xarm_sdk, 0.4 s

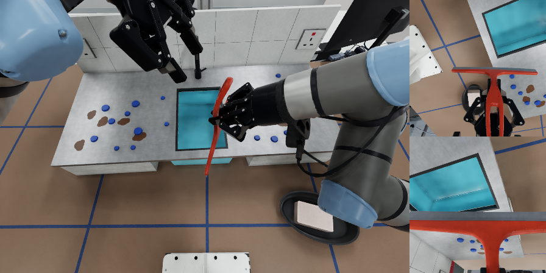R 408 -29 336, 27 70 -66, -95 31 -7, 19. L 400 22 497, -18 -50 -85, 94 -34 0, 66. Camera 154 -2 700, 49 0 -87, -2 -100 -1
right.set_servo_cartesian([407.9, -29.0, 336.3, -174.1, 48.7, -103.5])
right.set_gripper_position(187)
left.set_servo_cartesian([399.8, 21.8, 496.9, -180.0, 31.8, 69.9])
left.set_gripper_position(639)

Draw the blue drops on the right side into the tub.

right.set_servo_cartesian([500.5, -117.9, 270.7, -165.7, 28.0, -86.4])
right.set_gripper_position(0)
left.set_servo_cartesian([399.2, 21.6, 496.2, -179.8, 31.9, 70.0])
left.set_gripper_position(642)
